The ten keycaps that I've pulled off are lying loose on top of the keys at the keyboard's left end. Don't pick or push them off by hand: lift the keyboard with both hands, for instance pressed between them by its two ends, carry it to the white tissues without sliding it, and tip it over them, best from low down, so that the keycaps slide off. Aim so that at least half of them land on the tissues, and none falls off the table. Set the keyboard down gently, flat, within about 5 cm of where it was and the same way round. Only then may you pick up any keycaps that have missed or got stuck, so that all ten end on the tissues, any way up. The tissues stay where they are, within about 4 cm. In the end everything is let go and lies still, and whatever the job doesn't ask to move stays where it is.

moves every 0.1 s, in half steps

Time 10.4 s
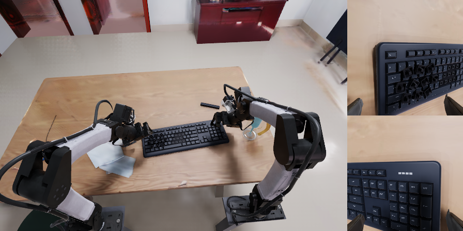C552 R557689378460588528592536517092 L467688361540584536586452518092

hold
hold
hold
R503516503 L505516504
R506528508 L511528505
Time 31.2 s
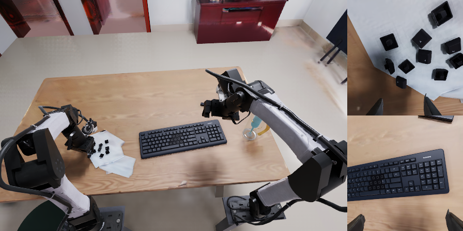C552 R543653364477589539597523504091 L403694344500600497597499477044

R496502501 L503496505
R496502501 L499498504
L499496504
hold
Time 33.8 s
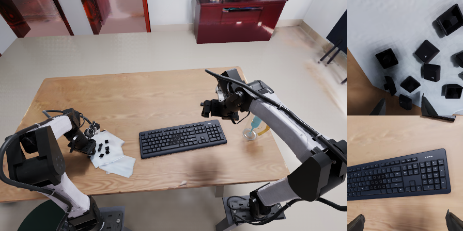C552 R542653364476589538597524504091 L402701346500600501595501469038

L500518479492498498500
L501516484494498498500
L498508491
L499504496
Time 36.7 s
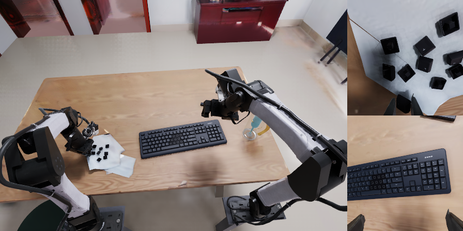C552 R542653364476589538597524504091 L402695342502600493595496470015

L503444570513504506500
L509458582511504505500
L517480592508506502500
L520496587
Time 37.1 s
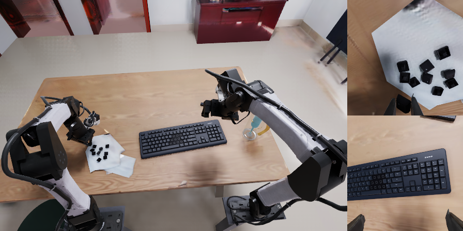C552 R542653364476589538597524504091 L403691354501600497594498466015

L520508583504502501500
L519510576
L516506559
L513508548504500501500
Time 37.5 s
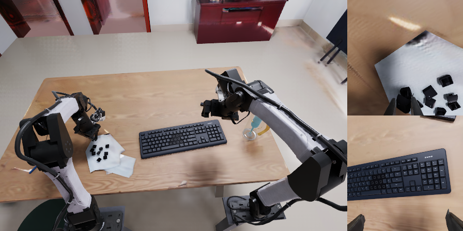C552 R542653364476589538597524504091 L405695362501600495594497465015

L511508541506500502500
L512510539506502502500
L510508536506502502500
L510502536508500502500
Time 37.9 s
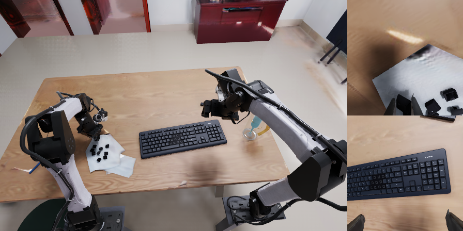C552 R542653364476589538597524504091 L406700365501600494593497464015

L509500532508500502500
L508500529508500502500
L507502525506500502500
L508504521
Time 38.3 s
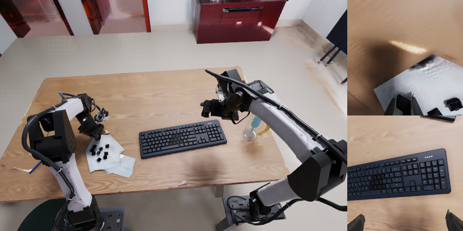C552 R542653364476589538597524504091 L406702367501600496593498464015

L509502519
L510498517
L510494515
L508494515
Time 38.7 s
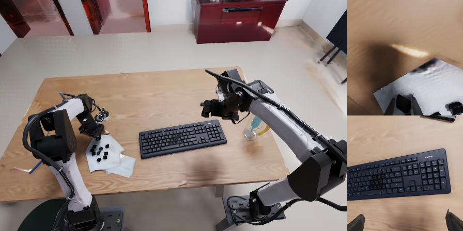C552 R542653364476589538597524504091 L406702367501600496593498463015

L508494515
L506494514
L502492513
L499492510
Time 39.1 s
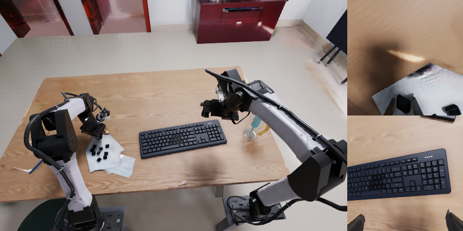C552 R542653364476589538597524504091 L407702368500600497593498464015

L498494506
hold
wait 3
L507502492
L515502484
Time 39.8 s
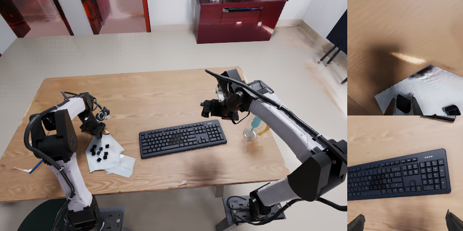C552 R542653364476589538597524504091 L407702369500600498593499464015

L514504481500502500515
L511502476498500499515
L504496480500500500508
L503492484
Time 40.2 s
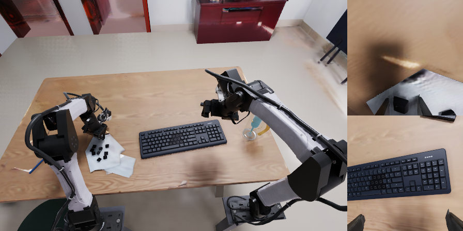C552 R542653364476589538597524504091 L409703368500600497593499463029

L503490484
L502490486
L501470490
L500454494
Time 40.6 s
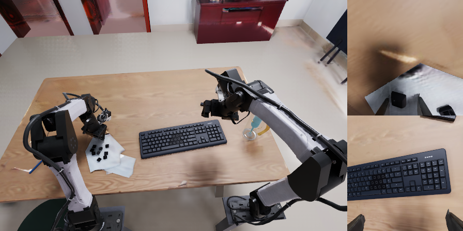C552 R542653364476589538597524504091 L409702367500600497593499463029

L500438500
L498426508
L507432512508506502500
L521444508510510503500
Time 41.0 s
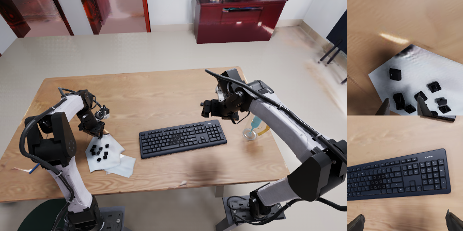C552 R542653364476589538597524504091 L410693365501600496593498463029

L545466490506520502500
L561480476504526501500
L548494470500520500500
L547510468498522499500
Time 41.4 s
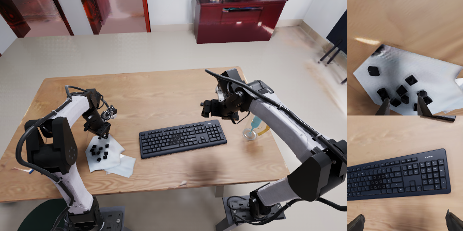C552 R542653364476589538597524504091 L419690362500600498588499453029

L546518472500522500500
L542518471498522499500
L536520477498520499500
L526524483500518500500
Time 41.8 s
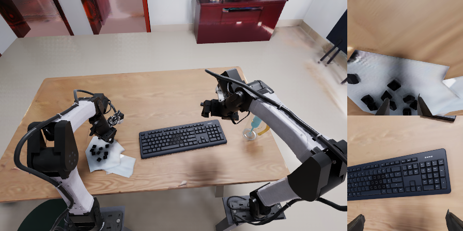C552 R542653364476589538597524504091 L426693358500600498583499445029

L523526484498516499500
L519522485498514501500
L514516489500512500500
L509516492500512500500
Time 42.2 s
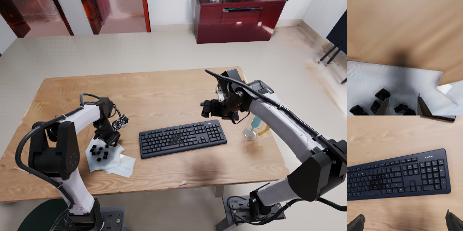C552 R542653364476589538597524504091 L429697356500600498580499440029

L504516493500512500500
L504518495500512500500
L504518493498510501500
L504516493498510501500
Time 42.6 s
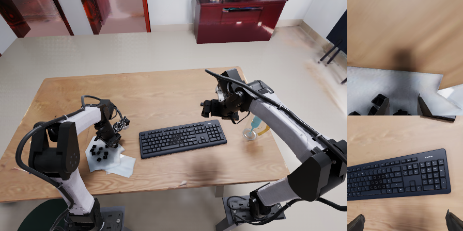C552 R542653364476589538597524504091 L429699356500600499578499438029

L504514495498508501500
L502512494498506501500
L499510496498506501500
L499508496496506499500
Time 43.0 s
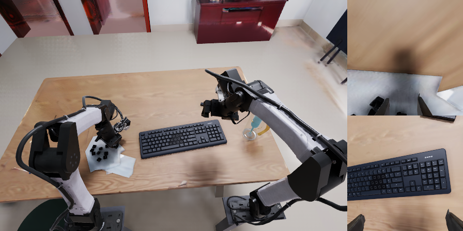C552 R542653364476589538597524504091 L430699356500600499577499437029

L499508496
L499508496
L499508496
L499508496
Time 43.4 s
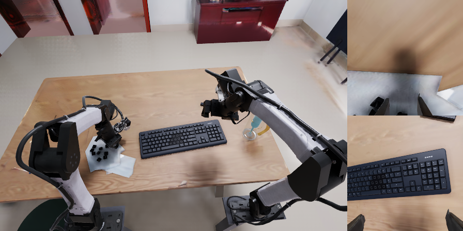C552 R542653364476589538597524504091 L430699356500600499576499435029

L499508496
L499508496
L499506496
L499506498
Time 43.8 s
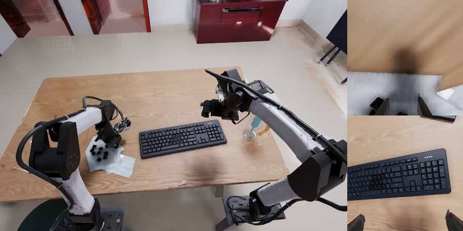C552 R542653364476589538597524504091 L430700355500600499576499435029

L499506498
L499504498
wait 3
L499508502
L498518506
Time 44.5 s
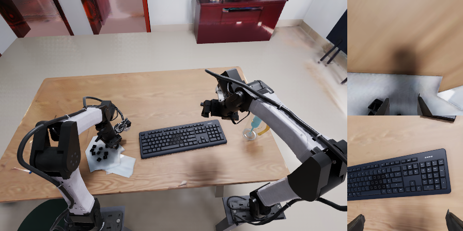C552 R542653364476589538597524504091 L430701355500600498576499435029

L500524506
L499524504
L499516502
L499512502
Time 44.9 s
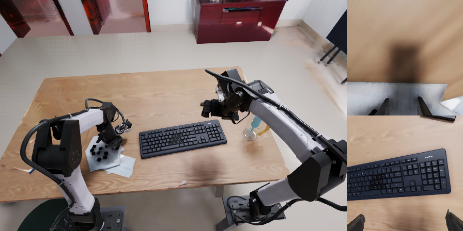C552 R542653364476589538597524504091 L430704355500600497575498434029

L498512508502496501500
L497510512502492501500
L496510522502486501500
L493510531502482501500
L492510533502482501500
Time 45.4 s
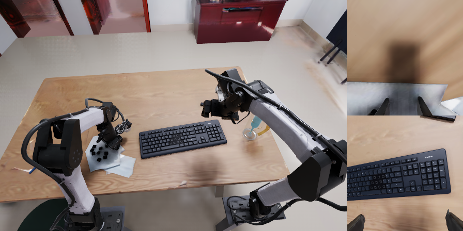C552 R542653364476589538597524504091 L430704356500600496577497436029

L491510539504482501500
L490510543506480502500
L489510545506480502500
L488510542506482502500
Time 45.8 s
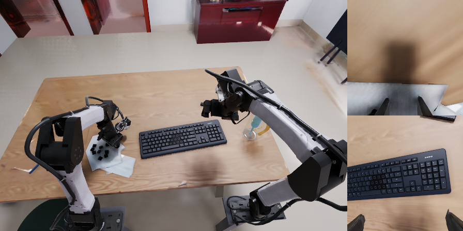C552 R542653364476589538597524504091 L430704358501600495580497441029

L486510542506482502500
L486510542505482504500
L486510540505482504500
L487510532505486504500
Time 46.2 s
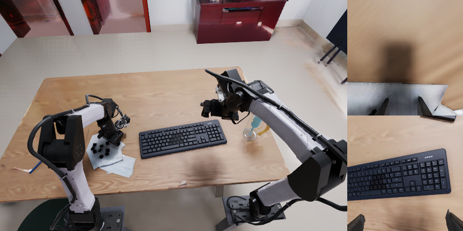C552 R542653364476589538597524504091 L430704361502600496583496445029

L488510528505488504500
L488510526505490504500
L488510526505490504500
L488510526505492504500
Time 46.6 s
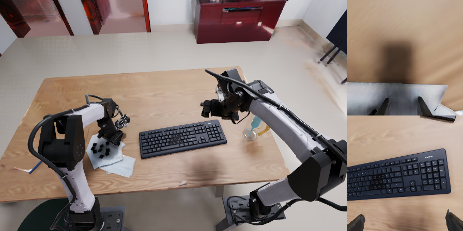C552 R542653364476589538597524504091 L430704361502600496584496446029

L488510526505492504500
L488510526505492504500
L488510526505492504500
L488510526505492504500
L488510526505492504500
L488510526505492504500
L488510526505492504500
L488510526505492504500
L488490526505492504500
L488470526505492504500
L488436526505492504500
L488404526507492504500
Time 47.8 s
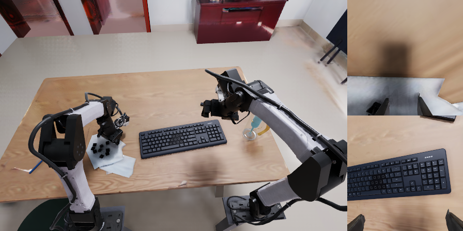C552 R542653364476589538597524504091 L429700361501600492584495447029

L488388528521480500512
L488380528535468496512
L486382519540464493512
L490392507536464492507
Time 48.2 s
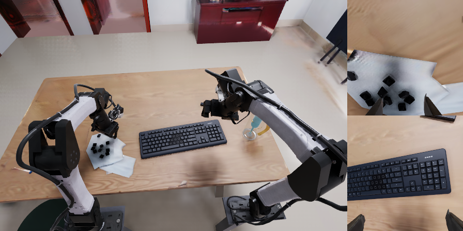C552 R542653364476589538597524504091 L427686363502600504590500456046

L493412494528466489510
L495430482522468490508
L492434477522468490511
L491432474522468488507
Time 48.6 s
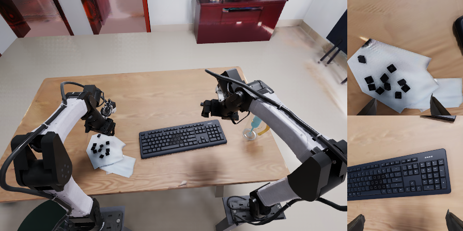C552 R542653364476589538597524504091 L426677360505599514595500469060

L488430476524468488510
L490432476524468488507
L489436472524468488511
L488440469524468488508
